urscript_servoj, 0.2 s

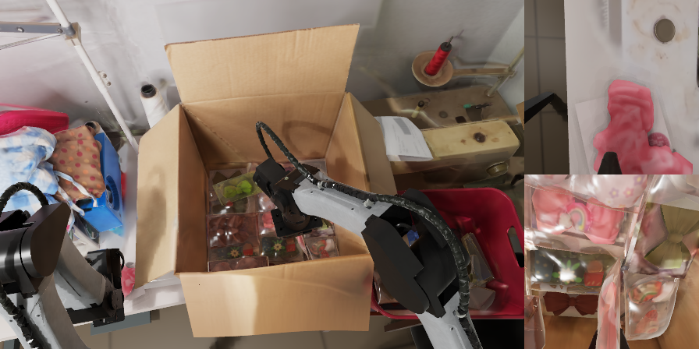R joints 40 136 95 -51 5 27, 334 -49 140, 3 -10 -99, 23 -97 10, 10. L joints 10 125 17 32 -22 -91, 189 408 56, 14 40 -90, 95 19 23, 0. Camera 57 29 965, 46 1 -89, 0 -100 -1
servoj([0.7011, 2.3819, 1.6571, -0.8923, 0.0912, 0.4692]) # right
rq_move(229) # right
servoj([0.1810, 2.1891, 0.2939, 0.5498, -0.3788, -1.5886]) # left
rq_move(255) # left

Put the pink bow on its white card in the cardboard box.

servoj([0.7008, 2.3427, 1.6654, -0.9199, 0.0944, 0.4670]) # right
rq_move(255) # right
